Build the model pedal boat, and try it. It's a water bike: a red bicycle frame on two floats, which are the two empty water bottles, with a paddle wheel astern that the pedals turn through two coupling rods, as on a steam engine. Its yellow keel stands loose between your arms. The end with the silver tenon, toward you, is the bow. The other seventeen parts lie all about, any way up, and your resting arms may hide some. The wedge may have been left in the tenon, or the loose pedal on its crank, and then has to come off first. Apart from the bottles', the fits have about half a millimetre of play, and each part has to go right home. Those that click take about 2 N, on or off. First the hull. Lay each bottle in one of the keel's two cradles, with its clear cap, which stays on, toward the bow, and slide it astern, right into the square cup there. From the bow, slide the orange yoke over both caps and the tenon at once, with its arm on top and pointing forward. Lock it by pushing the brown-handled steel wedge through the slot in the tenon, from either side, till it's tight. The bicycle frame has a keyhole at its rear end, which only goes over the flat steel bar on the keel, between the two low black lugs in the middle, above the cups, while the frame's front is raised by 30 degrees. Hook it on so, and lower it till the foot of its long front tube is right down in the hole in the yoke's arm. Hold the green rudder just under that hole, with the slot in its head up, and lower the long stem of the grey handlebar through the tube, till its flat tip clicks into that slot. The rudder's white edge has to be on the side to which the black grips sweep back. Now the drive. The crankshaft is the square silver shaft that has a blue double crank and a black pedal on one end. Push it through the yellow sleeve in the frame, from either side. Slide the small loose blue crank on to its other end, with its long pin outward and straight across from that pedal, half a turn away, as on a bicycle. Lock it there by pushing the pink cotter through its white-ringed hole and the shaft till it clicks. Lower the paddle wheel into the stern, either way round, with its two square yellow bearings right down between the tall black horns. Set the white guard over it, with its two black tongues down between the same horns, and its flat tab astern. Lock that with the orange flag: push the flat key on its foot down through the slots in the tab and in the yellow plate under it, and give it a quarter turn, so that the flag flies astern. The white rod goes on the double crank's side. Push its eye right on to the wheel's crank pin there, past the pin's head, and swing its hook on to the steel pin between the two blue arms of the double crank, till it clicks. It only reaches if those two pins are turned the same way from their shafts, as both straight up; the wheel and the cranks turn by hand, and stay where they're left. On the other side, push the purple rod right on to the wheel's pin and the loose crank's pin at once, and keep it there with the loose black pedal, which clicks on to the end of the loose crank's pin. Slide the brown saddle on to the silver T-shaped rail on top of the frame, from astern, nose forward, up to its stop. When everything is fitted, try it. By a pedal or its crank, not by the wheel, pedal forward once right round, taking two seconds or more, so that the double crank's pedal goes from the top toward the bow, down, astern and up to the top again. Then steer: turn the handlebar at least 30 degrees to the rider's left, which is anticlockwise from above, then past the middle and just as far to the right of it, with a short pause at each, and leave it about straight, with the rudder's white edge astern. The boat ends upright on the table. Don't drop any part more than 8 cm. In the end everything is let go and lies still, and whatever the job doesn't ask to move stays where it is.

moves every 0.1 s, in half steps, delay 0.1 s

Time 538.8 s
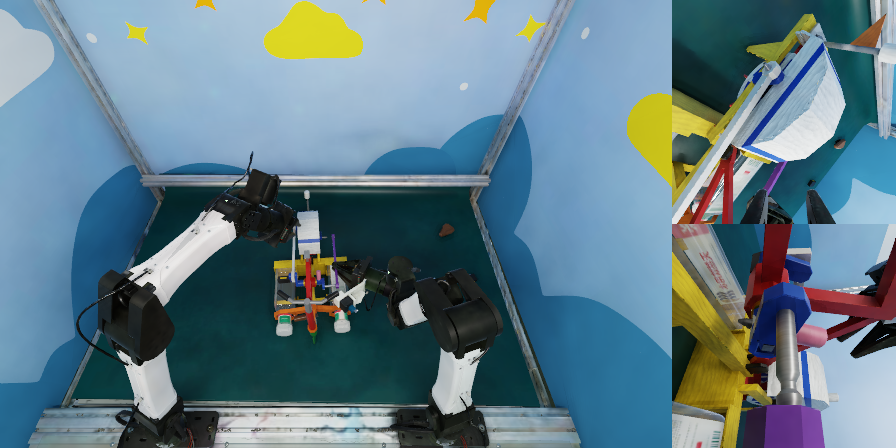C552 R499688365410508543498401515008 L476671381544579543546439565024

R496500501
hold
hold
hold
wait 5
